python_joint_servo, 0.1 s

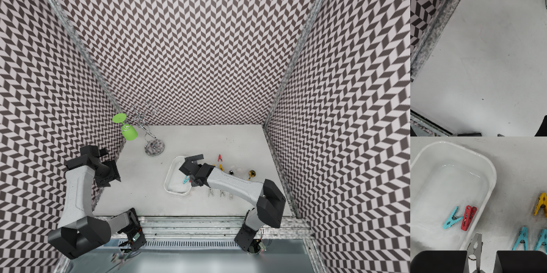R joints 10 88 69 -46 19 40, 198 -29 121, 49 18 -85, 27 -96 -5, 2. L joints 80 67 68 -74 -2 -5, 173 388 176, 26 15 -95, 51 -86 0, 48. Camera -113 -88 881, 64 2 -77, 0 -100 -2
right.servo_j([0.174, 1.534, 1.211, -0.797, 0.330, 0.698])
right.gripper.move(0.002)
left.servo_j([1.388, 1.169, 1.193, -1.289, -0.027, -0.081])
left.gripper.move(0.048)

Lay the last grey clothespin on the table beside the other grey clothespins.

right.servo_j([0.166, 1.379, 1.015, -0.754, 0.328, 0.675])
right.gripper.move(0.000)
